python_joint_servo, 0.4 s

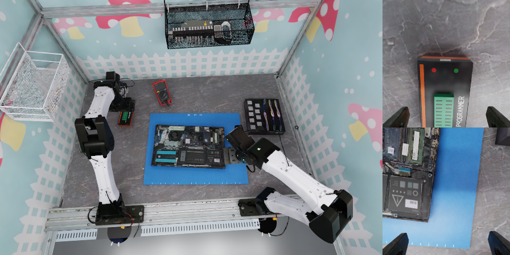R joints 36 63 51 -62 12 32, 198 -203 129, 35 -1 -94, 5 -100 3, 90. L joints 2 134 118 -63 2 7, 500 316 50, 18 -3 -98, -9 -100 2, 84. Camera -95 10 948, 47 -3 -88, -6 -100 0
right.servo_j([0.635, 1.093, 0.898, -1.082, 0.217, 0.551])
right.gripper.move(0.090)
left.servo_j([0.033, 2.334, 2.052, -1.101, 0.038, 0.117])
left.gripper.move(0.084)

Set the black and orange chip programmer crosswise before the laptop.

right.servo_j([0.418, 1.037, 0.853, -1.046, 0.048, 0.152])
left.servo_j([0.034, 2.347, 2.072, -1.153, 0.029, 0.129])
